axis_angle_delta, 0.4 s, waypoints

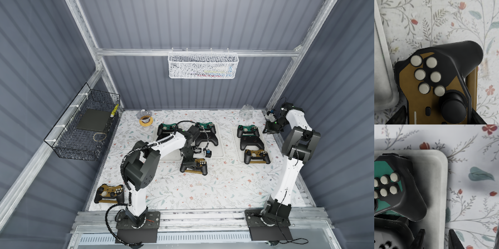R 480 -452 62, 21 20 -96, -1 -98 -20, 25. L 264 32 72, -12 -32 -94, -99 14 8, 63. Camera -118 78 867, 64 -1 -77, -2 -100 0

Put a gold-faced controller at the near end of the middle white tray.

right position: 0.0 0.0 0.0; gripper: 2.5
left position: 7.2 -6.4 1.2; rotation: -0.04 0.42 0.91 9.2; gripper: 2.2
